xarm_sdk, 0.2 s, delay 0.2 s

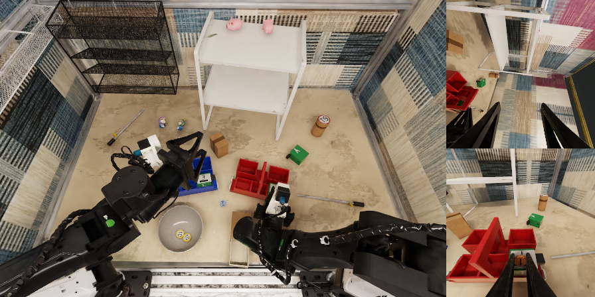R 243 -153 85, 94 -25 -22, -27 -96 -3, 19. L 273 60 302, 82 -57 -6, 10 3 99, 60. Camera -2 0 744, 52 1 -86, 0 -100 -1
right.set_servo_cartesian([243.3, -152.9, 84.8, -172.7, -77.4, -22.5])
right.set_gripper_position(170)
left.set_servo_cartesian([272.8, 59.7, 301.6, 93.7, 4.6, 55.7])
left.set_gripper_position(540)

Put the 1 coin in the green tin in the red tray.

right.set_servo_cartesian([244.7, -154.8, 79.2, -179.4, -76.9, -15.6])
right.set_gripper_position(126)
left.set_servo_cartesian([272.8, 59.7, 301.4, 93.6, 4.6, 55.7])
left.set_gripper_position(539)
